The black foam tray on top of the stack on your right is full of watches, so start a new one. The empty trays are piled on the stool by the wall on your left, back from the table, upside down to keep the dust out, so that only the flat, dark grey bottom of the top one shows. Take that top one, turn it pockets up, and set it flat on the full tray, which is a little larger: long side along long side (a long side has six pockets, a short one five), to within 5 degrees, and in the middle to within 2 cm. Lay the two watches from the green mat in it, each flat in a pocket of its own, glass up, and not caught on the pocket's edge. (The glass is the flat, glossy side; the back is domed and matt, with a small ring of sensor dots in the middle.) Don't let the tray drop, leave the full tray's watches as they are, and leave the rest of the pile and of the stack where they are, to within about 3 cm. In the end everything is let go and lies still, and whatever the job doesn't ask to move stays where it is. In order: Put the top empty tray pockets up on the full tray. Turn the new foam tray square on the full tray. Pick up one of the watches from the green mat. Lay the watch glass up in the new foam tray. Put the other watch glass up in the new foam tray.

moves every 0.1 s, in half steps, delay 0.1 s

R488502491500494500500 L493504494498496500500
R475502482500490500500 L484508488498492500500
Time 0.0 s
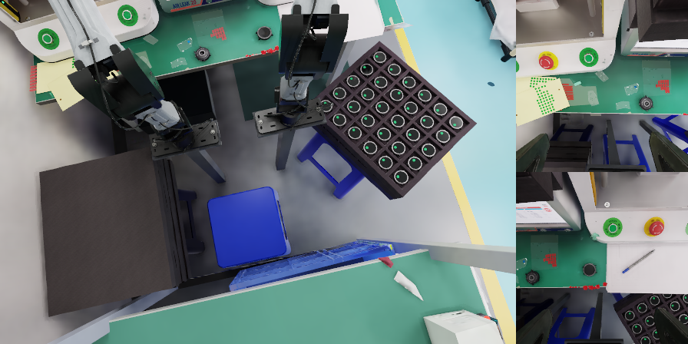C578 R515629401489589545598502520092 L414629379488589544597502522092

R454504466504480499500 L468518477495486497500
R439502450509474498500 L458526466493482494500
R450494455513478497500 L466520470495484497500
R452494455515478495500 L468522467495488495500
R450502455518476494500 L464524459493486492500
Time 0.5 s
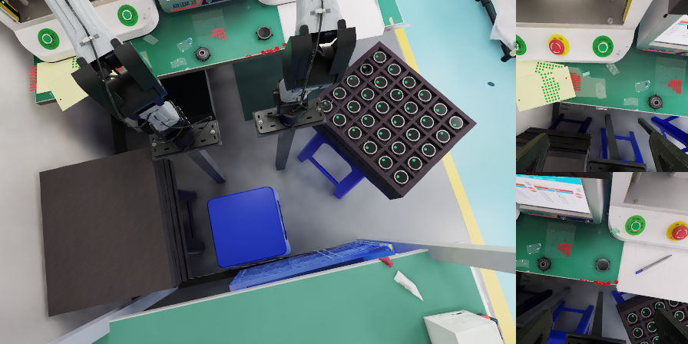C578 R503631393481588545593501538092 L407635373485592537594501534092

R456504458515478495500 L468522460495488493500
R458502456519476496500 L470526459495490493500
R452504455524474495500 L467532454494490490500
R465504464517480496500 L475522464497494493500
R469504463519482496500 L475522462498494491494
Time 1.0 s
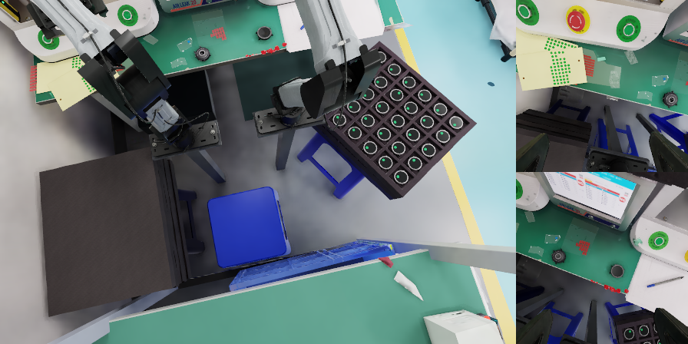C578 R491633383472583549581493558092 L398641364486594530589499546092

R465508462521478496500 L471530455496492489494
R474508468517482498500 L477524464496494491500
R477506466519482498500 L475528464496494491493
R469508463523478499500 L470532457496492489493
R478508471518484500500 L477528462496492489500
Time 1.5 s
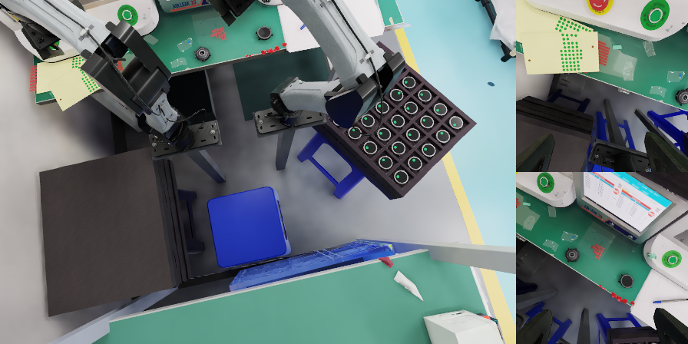C578 R481635374462577552567484573092 L391646354488596525583496555081

R480508471520484500500 L476528460496494489493
R473508465524478501500 L473530453496492489494
R479508473518484500500 L480526461498494491500
R483510474518484500500 L480528459498494489493
R476510468522480503500 L476530450498492489493
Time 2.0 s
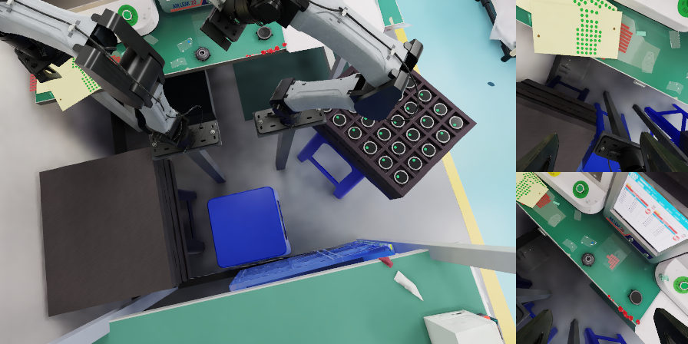C578 R475638366452570552552475582092 L385652344492598520578493562072

R481508473520484504500 L478526458498492489500
R484508472522484505500 L481528455498494489493
R479510467523480505500 L479528446498492489493
R483508474520484504500 L483524455500494492500
R484510472522484505500 L484526452498494491493
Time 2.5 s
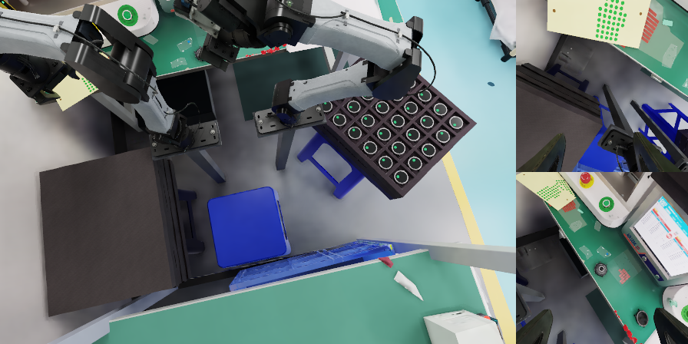C578 R468642356440563548534466588092 L380658333498599517571490570062

R479512463523480505500 L482528443498492491493
R486508470520484504500 L484524450498492491500
R486508470522486505500 L485528446498494491493
R480508461525482509500 L485528437496492491493
R484508468521484507500 L488524444495494493500
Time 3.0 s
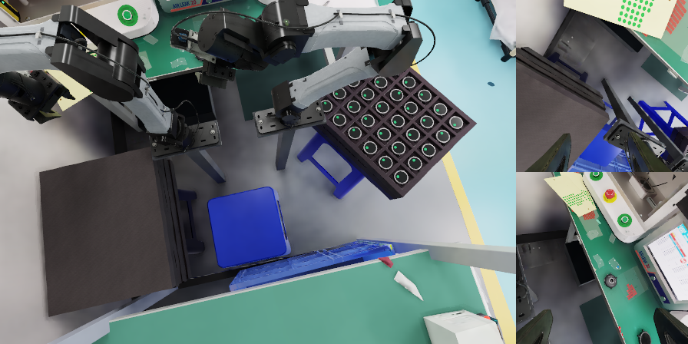C578 R462646345429557542517456588092 L377662321503599516563486576050

R489510467523486507494 L488526440495494493493
R485510458527482510494 L488528432495492493493
R487510465523484507500 L488524440497492495500
R490510463525486505500 L491526437497492495493
R484512452529482506500 L492524431497492495493
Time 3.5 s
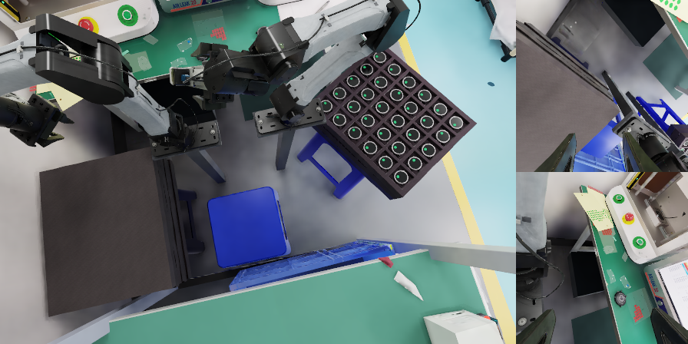C578 R459649334421549536504446584087 L376667309508599514556484581040

R485514456527484506500 L493524437497492495500
R489518457530486504500 L494524435495494497493
R491516449531484507500 L495522429494492499493
R492516451529486506500 L496520432494492499500
R492518451531488507494 L501522429494492499493
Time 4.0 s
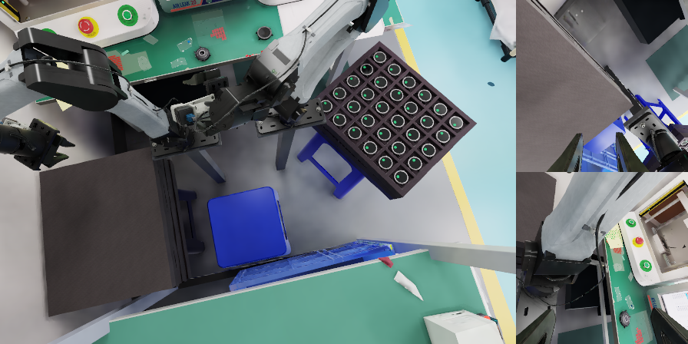C578 R456655319414543528491433574087 L377673296511598514547483587031

R491518447531488509494 L502522425494490499493
R491520445531488509500 L504522423494490499500
R493522445531488509500 L509522422494490499491
R494522443533488509500 L511520421494490499491
R494522443533490509500 L511518421494490501500
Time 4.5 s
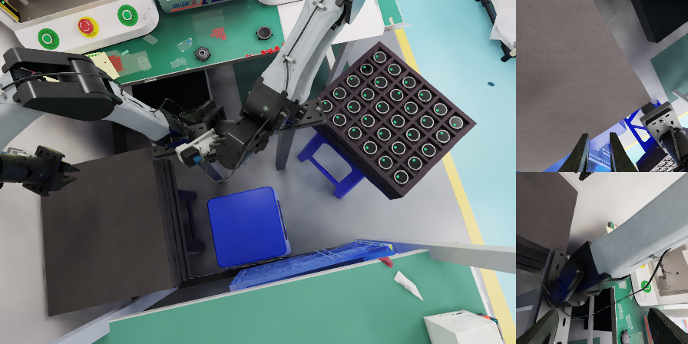C578 R453661304409536522484422560082 L380677282513598513537483591016

R494526443533492509495 L513518419492490500493
R494528443531492509495 L514516417491492502493
R494530443531492509500 L516516416491492502500
R494532443529492508500 L519514414491490502500
R494536443529492508500 L519514414489490504500
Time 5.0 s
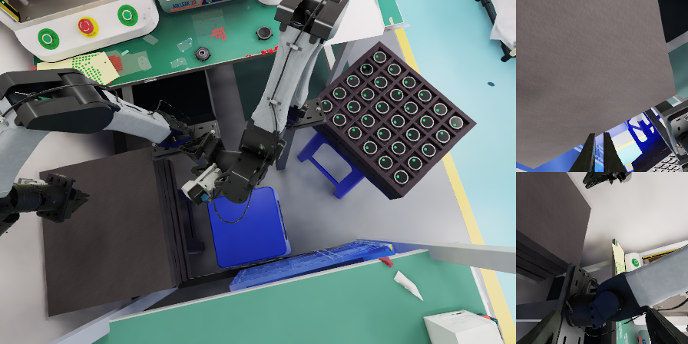C578 R451670288406529518482413545077 L386683267513598512528485595009

R492536441529492508500 L519512414489490504500
R496520462523496507500 L511506439491496504500
R494518460523496507495 L514506437491496504491
R491518447516496510495 L517508432491494504491
R490530432521494509500 L526514420489490504500
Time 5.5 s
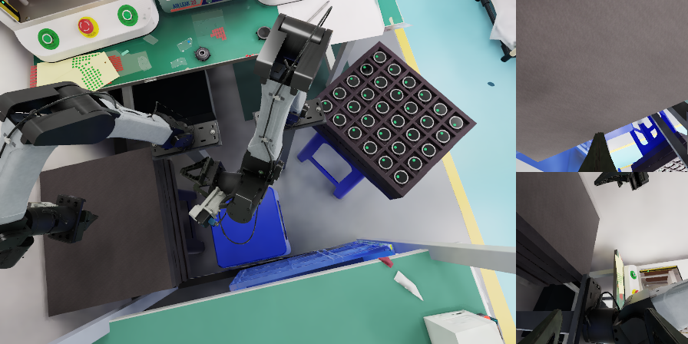C578 R450679278404524515482407533073 L391686255511599510520488597000

R493516449517496506500 L518510436491494502500
R493516449515496507500 L517508438491494502500
R490520441512496511500 L521508431489494504500
R490536430516494510500 L530512418489490504500
R494526450517496506500 L522508435491494502500
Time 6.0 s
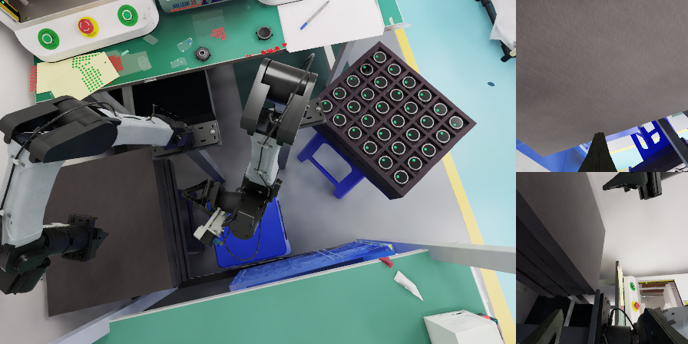C578 R449689266403520511483404524073 L397690244510599507512492599000

R496526452517496506500 L522508435489494502500
R496530442512494509500 L525510430489494504500
R496546434517492508500 L536512420487490503500
R498536453519496506500 L528510436489492504500
R500536455517496506500 L528510438489494504500
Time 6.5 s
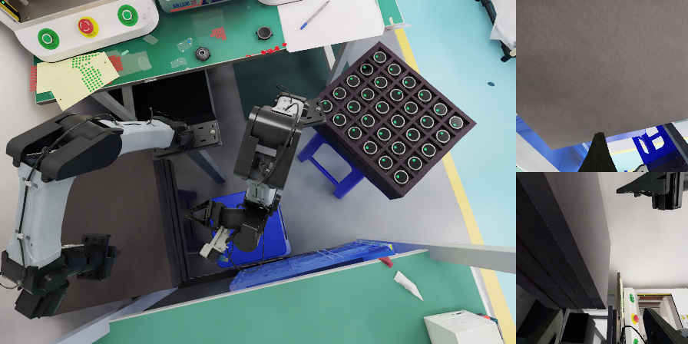C578 R449699256402517507484402514073 L405693233508600504505496600000

R499538447512494509500 L531510431489494504500
R501552439515492507500 L540516421489490504500
R503544458520496504500 L530510437489494502500
R503540458517494506500 L530510439489494502500
R501532455510494510500 L528508436487496503500
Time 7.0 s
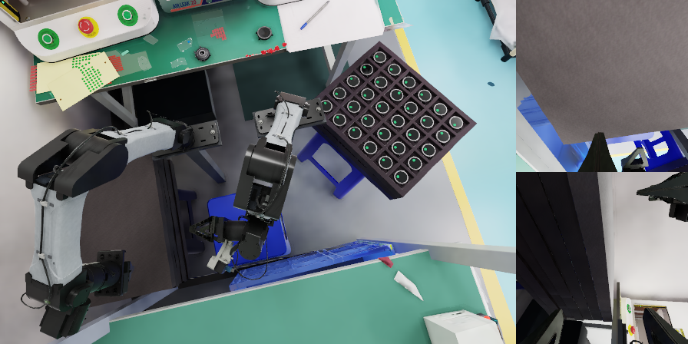C578 R449708247401513502487401508073 L411697223507600500498500600000

R503540456514494509500 L533510431487494503500
R505540466519494506500 L531508441489494502500
R503522476514496503500 L516504456491498502500
R503510476509496504500 L511500459489500502500
R502504474505496505500 L509500459489500504500
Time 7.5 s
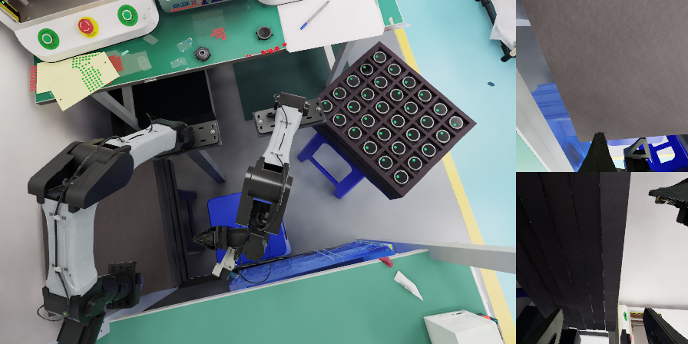C578 R449715242400509499491400501073 L417699215506600496494504600000

R504508474505496507500 L511500457489498504500
R503508478505496505500 L510500461491498502500
R502508480507496504500 L508498463491500502500
R502506480505496503500 L506498464491500502500
R503498478503494505500 L504496464489500504500
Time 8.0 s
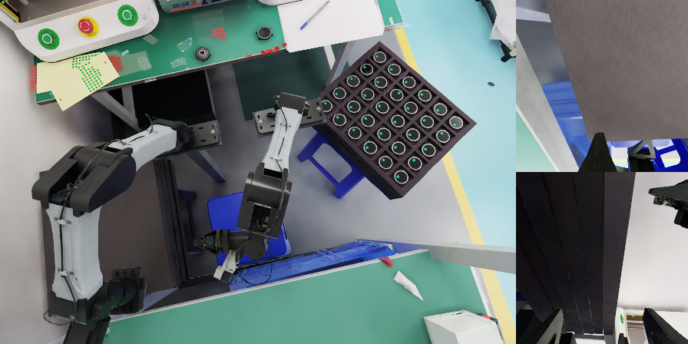C578 R449716239400506497494400498073 L419700212505600493493507599000

R502492480503494507500 L501496465489502504500
R502494482503494505500 L498496471491502502500
R501498484 L499496477493502503500
R503502486 L498496479
R503502486 L498496479
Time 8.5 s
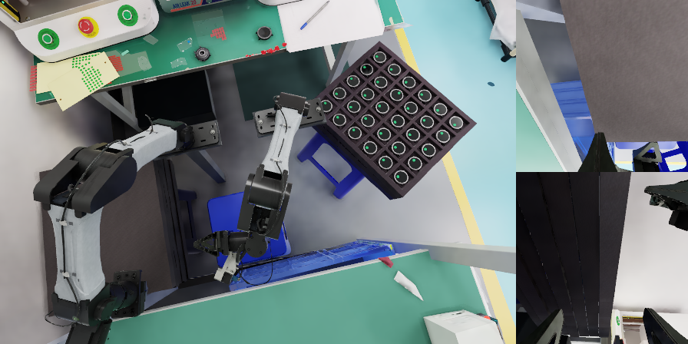C578 R449715239400504496496400496073 L419700209504599490493510599000

R503502486 L498496481
R503502488 L500496482
R502500490 L499496485
R501500494 L498498489
L497500495
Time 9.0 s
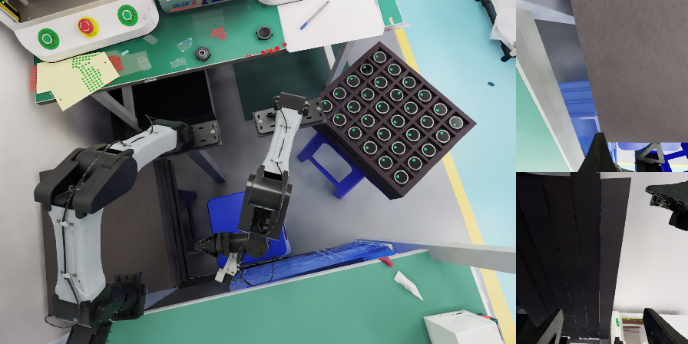C578 R450715237400503495497400497073 L419700207504599488494512599000

hold
hold
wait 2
L500512492502498500500
L501522484
L503542476506498499500
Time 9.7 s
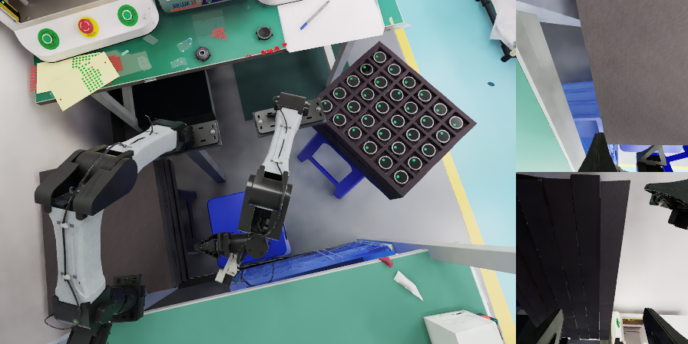C578 R450715237400503494497400497073 L419701206503599488493512599000

L506556473507498497500
L505558485507498497500
L504554501
L500532510
L500524520500500500500
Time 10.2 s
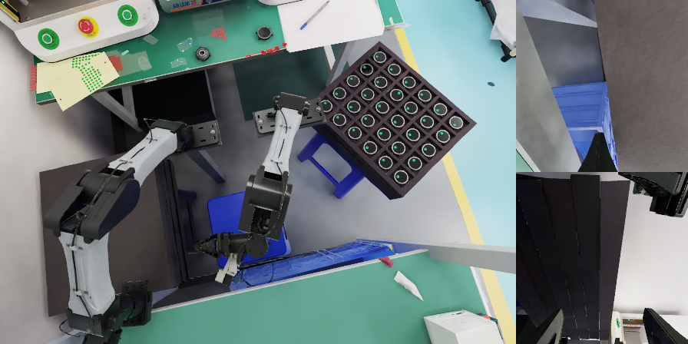C578 R450715237400503494497400497073 L419711201504599489492511599000

L506520540
L512510548504498499500
L517496555506498499500
L524494567510498500500
L528494569510498500500
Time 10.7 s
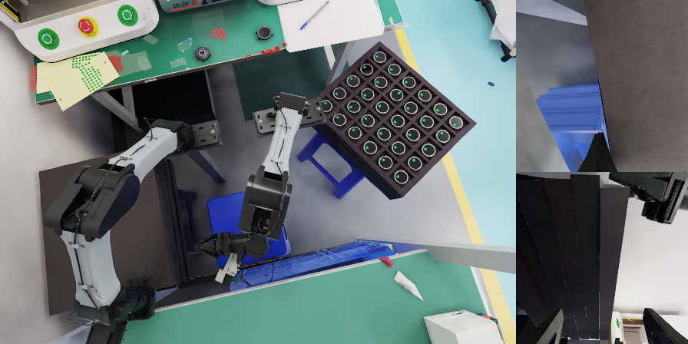C578 R450715237400503494497400497073 L421714205503599488492512599000

L530494570510498500500
L531496572513500499500
L531498572513500499500
L531500574513502499500
L531500576515502499500
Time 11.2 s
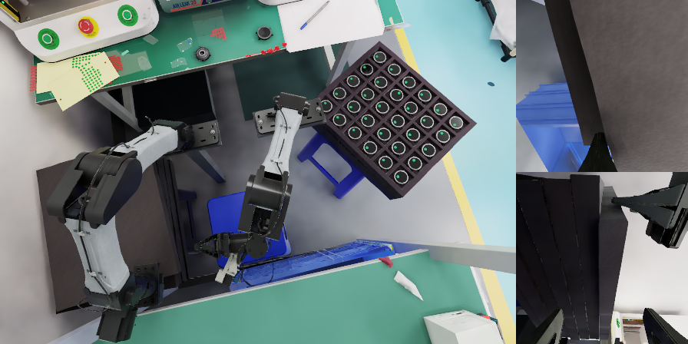C578 R450715237400503494497400497073 L426713214502600491490510599000

L529502576515502499500
L527502573514502501500
L521504564512504501500
L513504554512506501500
L505502544510506500500
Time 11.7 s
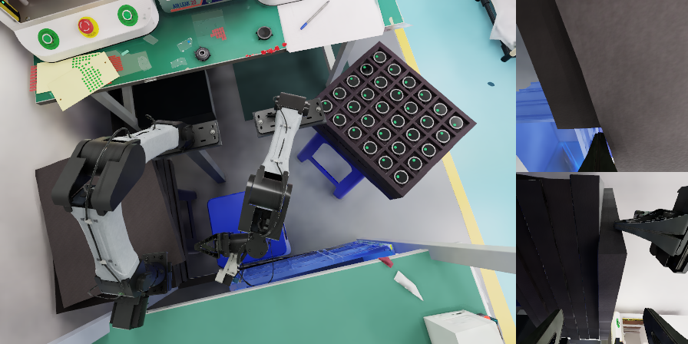C578 R450715237400503494497400497073 L430712220501600493490507599000

L504504540510504500500
L503490525504502499500
L502476509500502500500
L501438494494502501500
L499402477487502501500
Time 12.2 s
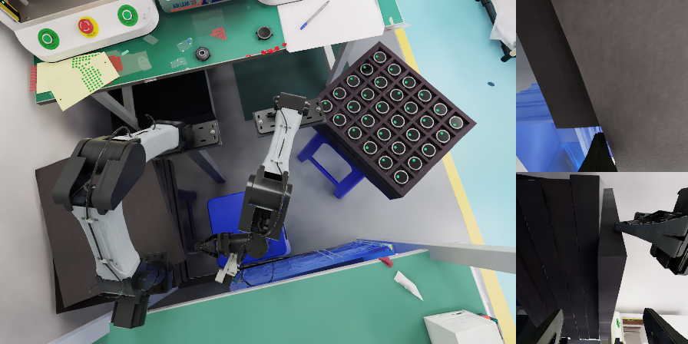C578 R450715237400503494497400497073 L430712221501600495491505599000

L498382483487502501500
L499378496492500500500
L501416513500500500500
L501450515500500500500
L502472519502500500500
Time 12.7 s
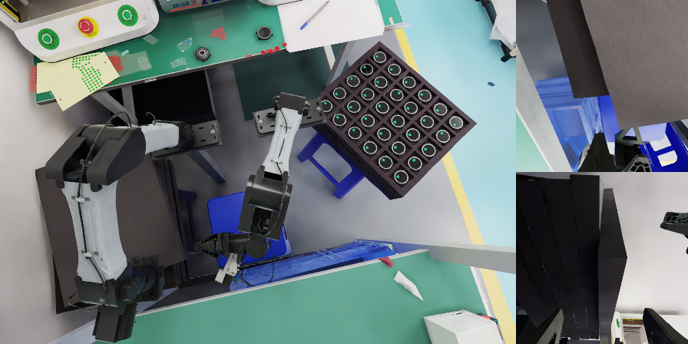C578 R450715237400503494497400497073 L430696220501600494492506600000

L501476523504500499500
L503474523504500499500
L501474516
L500474508
L501474504
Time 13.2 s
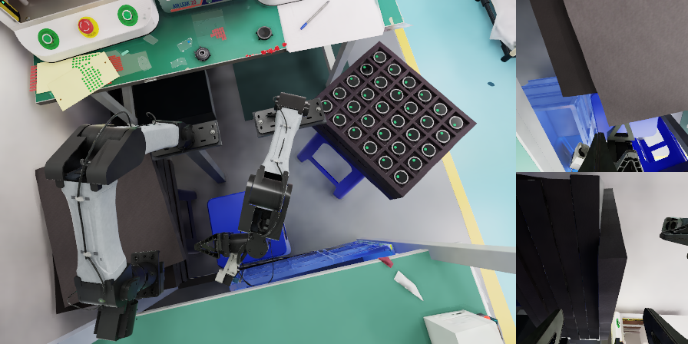C578 R450715237400503494497400497073 L431696223501600499492501600000

L501474504
L501474504
L500478502
L500486502
L500496502
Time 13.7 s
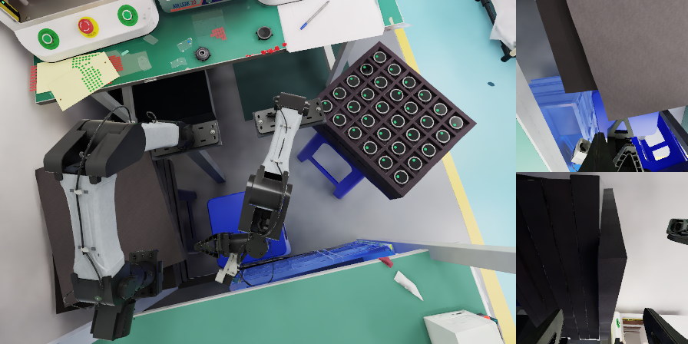C578 R450715237400503494497400497073 L431693223501600497492503600000

hold
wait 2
R487496501498504502500 L492498507500504500500
R476492505496506501500 L485492513
R454486506496508501500 L468486534502512500500
R432482510496510501500 L451484555504520501500
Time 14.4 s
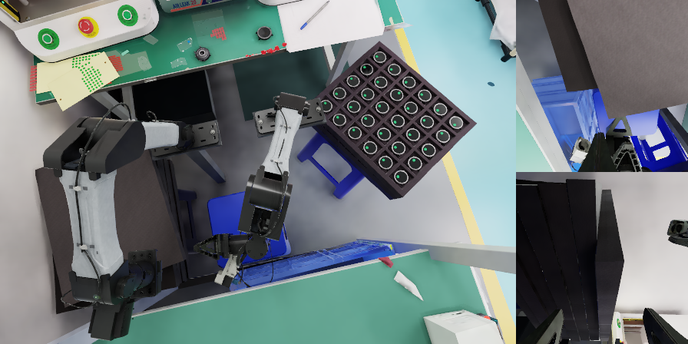C578 R449714236400503495497400499073 L430691224501600496493504600000

R434484510496510501500 L456492554506518499500
R444484504498506502500 L460500563510520500500
R452486496 L462506574513522499500
R448488493 L455504586515526499500
R457490499 L466504564511520498500
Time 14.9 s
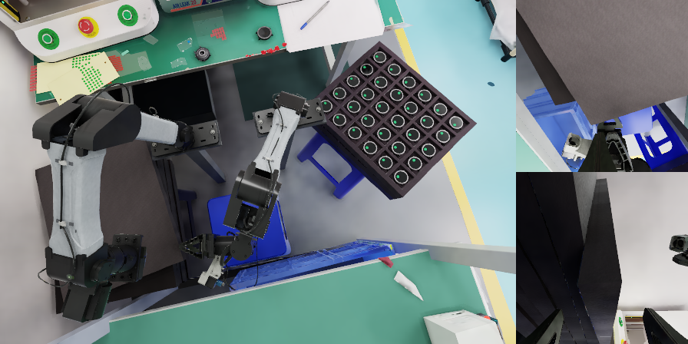C578 R438712236400502499498400502073 L420687236501600499508501600000

R464494498506498499500 L470506565513520499500
R468498495508496500500 L469512577515522499500
R466498495506496499500 L464514592517528498500
R472500498506498499500 L472512572515522499500
R477504501509498498500 L474512572515522499500
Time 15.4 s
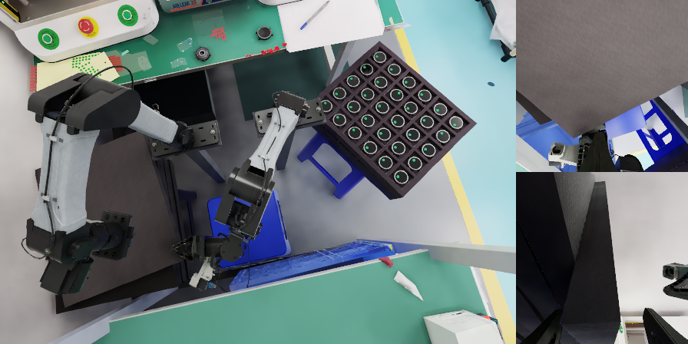C578 R432712235400502497498400502073 L413686249503600505523495597000

R480504500509498498500 L475516578515524499500
R479504502507498497500 L471516594516530499500
R481500504 L478514573515522499500
R483500504 L482514574515522499500
R487500503 L482516582516526499500
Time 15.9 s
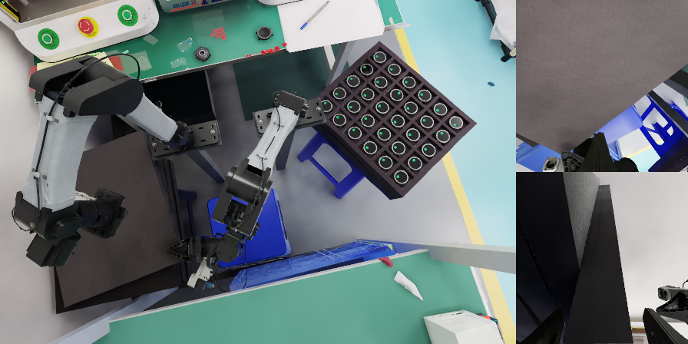C578 R431713234400503495497400499073 L408686262504599510538489592000

R487500503504500501500 L479516598519530498500
R487500503 L486516573515522499500
R489500506 L489516571515522499500
R488502508 L491518582517526498500
R488502508 L488516596519530498500
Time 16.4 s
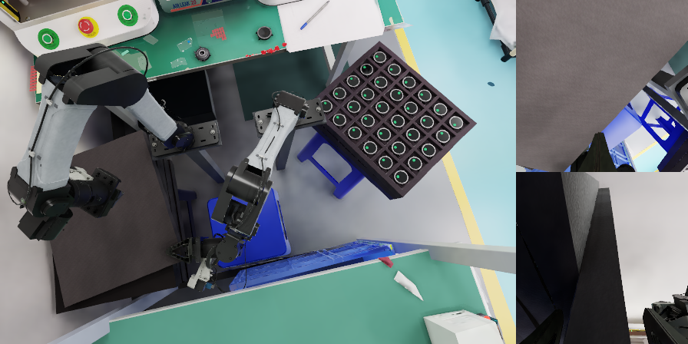C578 R431712234400503494497400499073 L404687277507599515554483583000

R488502510 L491516600518532500500
R490500508 L495516599518532500500
R495500505 L497516598519530498500
L500516596519530498500
L503514599519530498500
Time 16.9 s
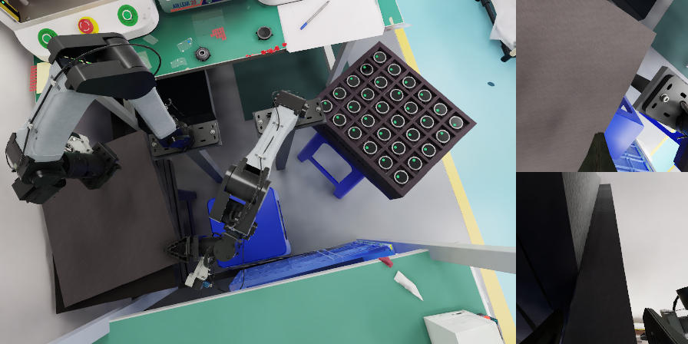C578 R429712235400503495497400497073 L400688295510597520572479566000

L506514593519528496500
R500500500500500500460 L510512594519526496500
R500500500500500500460 L514514597519528496500
R500500500500500500460 L517512590517524496500
R500498500500502500466 L521512591519524496514
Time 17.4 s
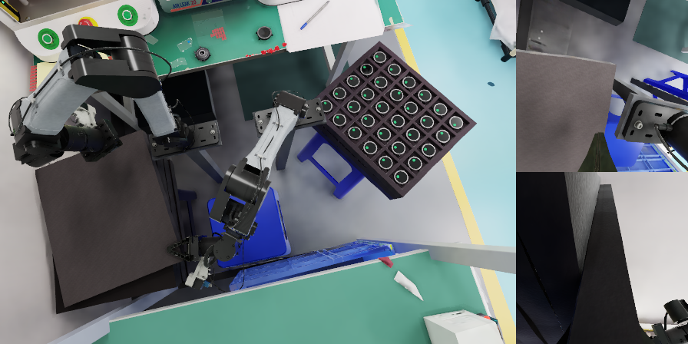C578 R429713235400503495497400497030 L400688312515596525586475544000

R500496500500502500470 L525512591519526496507
R500496500500500500471 L525512583517524496500
R500486498500500500471 L527512582517524496505
R500478498 L533514585519526496508
R500474500 L531514576517522496500
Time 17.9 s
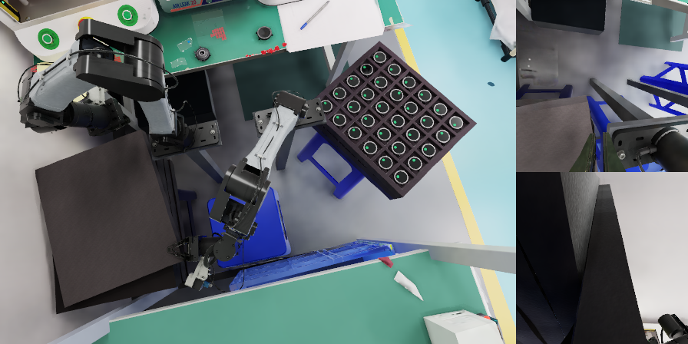C578 R429712235400503495497400498029 L404688328521593529594473521012

R500452500497500503490 L537512575517524496510
R500428500495500505490 L542512579519526496510
R500424500494500507490 L541512566517522496505
R500404498494500507490 L543510565517522496510
R500382498492500509490 L549512568517526496510
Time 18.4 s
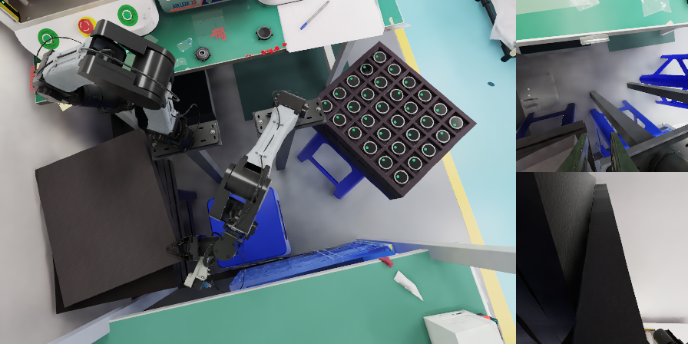C578 R430709235400503495497400499029 L410689342525591533597475498026

R499380496492500510490 L547510559515522495505
R500372498492500510490 L548510551514520493510
R505376505494500507490 L547510547514518493510
R508370510494500507490 L551510550514522493505
R508390510492500507490 L541510536510514492500
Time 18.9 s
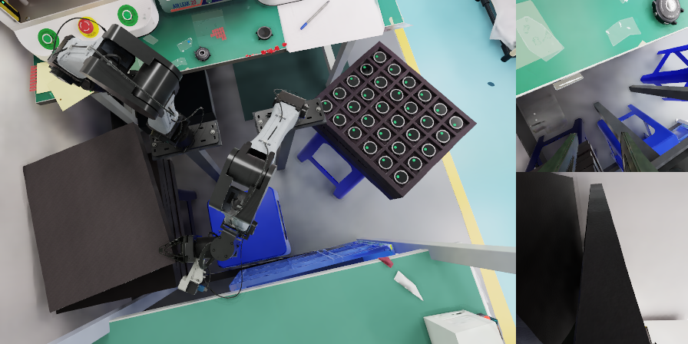C578 R430692236400499495500400502028 L417689353529589536595479477040

R513396517497500503490 L544510534510516492509
R517402526502500498490 L547510537511518494509
R521388533500498498490 L554510542511522494505
R517394524491498502490 L545510530508514491500
R518396530490498498490 L547510529508516491509
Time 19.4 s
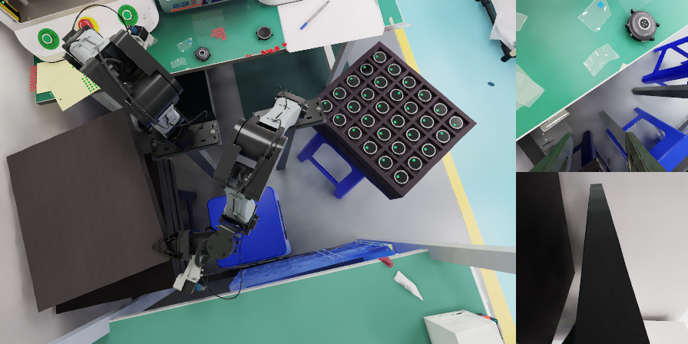C578 R432676239400501495499400499028 L424689361533586538590483461049

R522410540500496492490 L554510534510520492509
R524406548498496491490 L560510535512524492505
R522390550489496494490 L562510534512524492509
R521392554489494494490 L565510532512524492508
R520398560489494494490 L565510532510526492500
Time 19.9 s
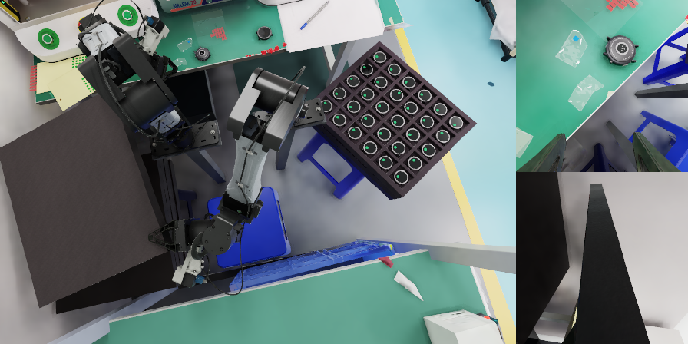C578 R435663246401512492489401490028 L433688370538583540582490444065

R524402558491490492490 L561508532510524494500
R529404557494486490490 L556508533511520494500
R528414549491484492490 L549510527508516493500
R538418541490476488490 L540512521506512493500
R550424535496468483490 L533512519506508493500
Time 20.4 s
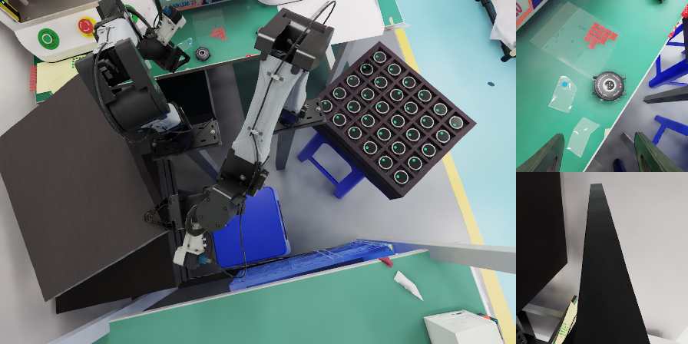C578 R440649256404524483479403485028 L441686378542579544572501431065

R561420521490460481490 L522516511502504492500
R567406504481456486490 L516518501496500491500
R570396489476456489490 L513522495494500490500
R571390483473456492490 L513522495493500492500
R559400484472466496490 L514522493493502492500
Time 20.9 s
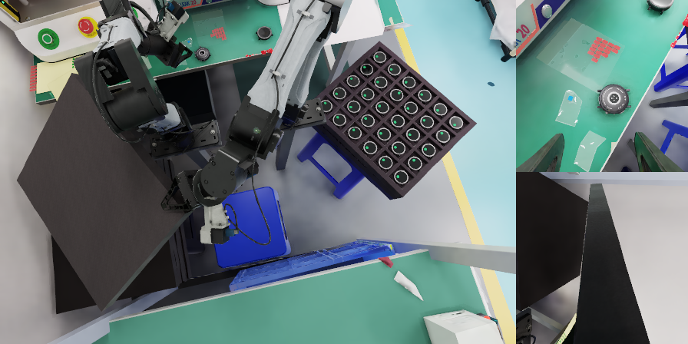C578 R453641260418541460467409476028 L442685381542577547571504430065

R562402487472468496490 L514522491493502492500
R570404490475468495490 L512522490493500492500
R573402491475470495490 L512522490493500492500
R575392496470470496490 L510518492493500492500
R578390500468470495490 L507510497
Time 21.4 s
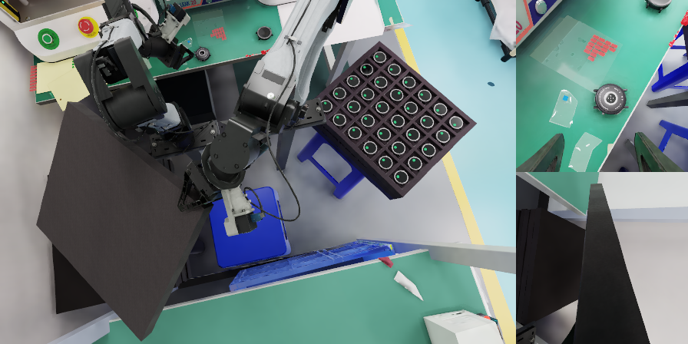C578 R465632258432544441462411476028 L443688380544578545571500430065

R580392507468470495490 L504504499
R560410505474480498490
R561414511474480496490
R565416520477480495490
R576408527473476492490
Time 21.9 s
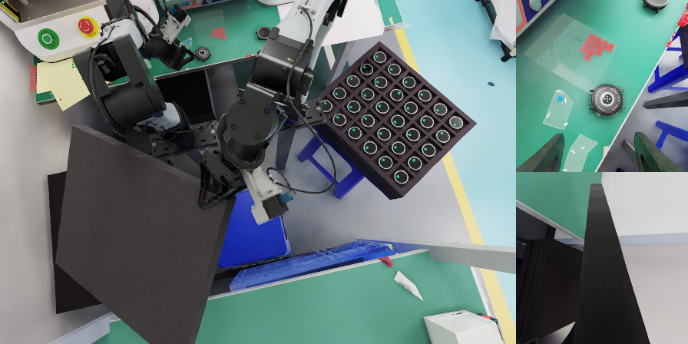C578 R477623259446545429459412476028 L444688380545577545571499430065

R561408521472480496490
R564408528470480496490
R569418533475478493490
R574420538475478493490
R563420532475480495490
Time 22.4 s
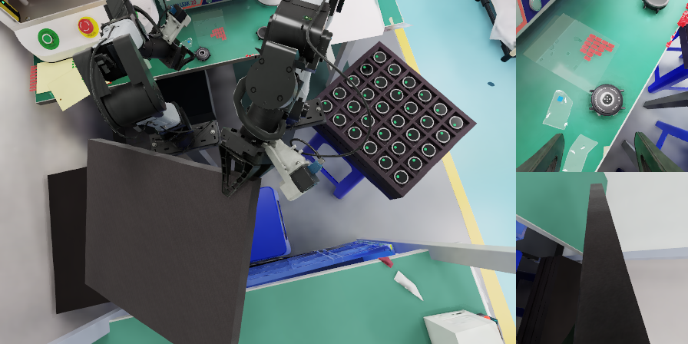C578 R489614263459543420455414477028 L444688380545577545571499430065

R555434530477482493490
R547450531484486490490
R545460530488486491490
R539458527485488493490
R536454524483490494490
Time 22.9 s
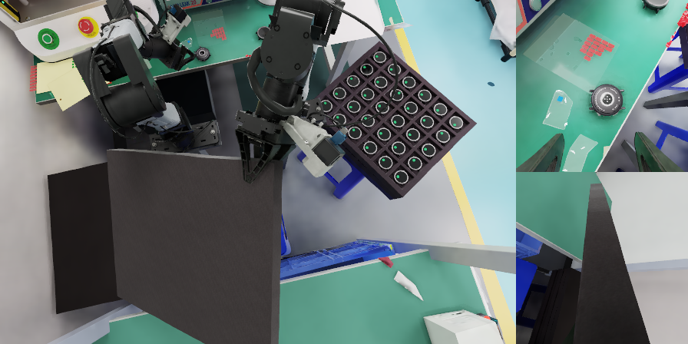C578 R497611267469544416450417475028 L444688380545577545571499430065

R532456523484492497490
R526464522486492497490
R522470521489494496490
R520474521491494496490
R519474518491496496490
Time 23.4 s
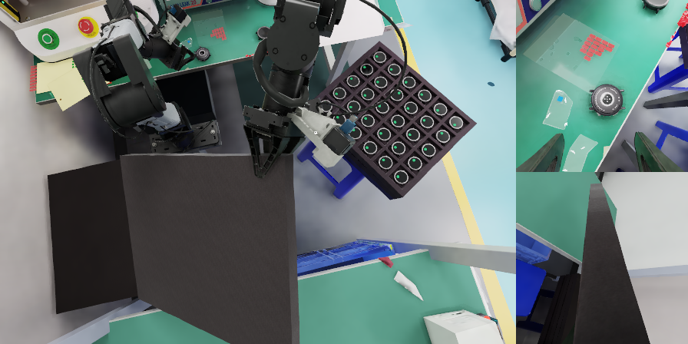C578 R501612269475546415447420472028 L444688380545577545571499430065

R515468516488496499490
R511464515485498501490
R509464514485498501490
R509464514487498503490
R509464514487498503490
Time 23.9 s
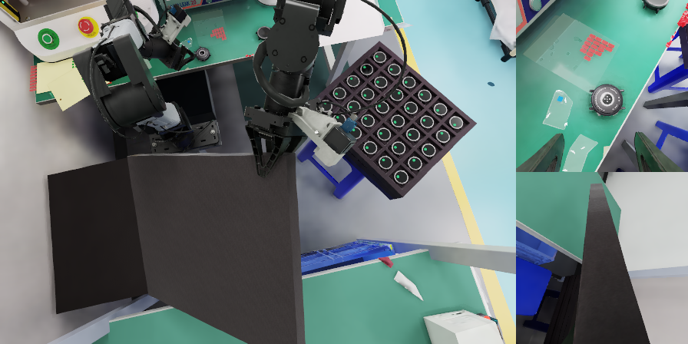C578 R502612269477547415446421471028 L444688380545577545571499430065

R509464514487498503490
R507468514487500503490
R505480507491500502490
R500492500
R498494500
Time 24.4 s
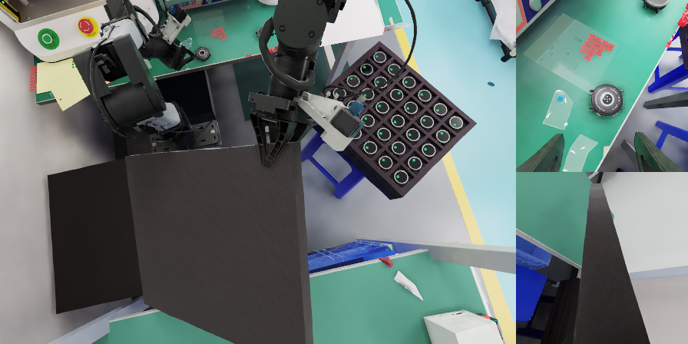C578 R503607272477540411447418476028 L444688380545577545571499430065

R497502497
R497502497
hold
hold
R498502498
hold
R498502498
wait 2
